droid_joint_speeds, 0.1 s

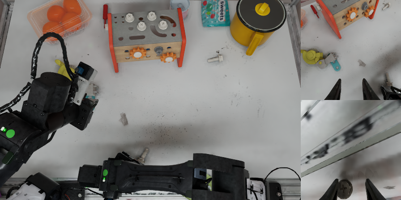R joints 84 123 87 -61 20 -61, 93 55 22, 31 -15 -94, 54 84 4, 43. L joints -29 57 58 -51 1 0, 238 165 228, 54 -33 -78, -51 -86 1, 32. Camera 12 10 876, 33 -1 -94, 0 -100 1

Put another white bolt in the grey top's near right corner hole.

[-0.01, 0.00, -0.02, 0.01, -0.02, -0.02, 0.53, 0.00, 0.00, 0.00, 0.00, 0.00, 0.00, 0.66]
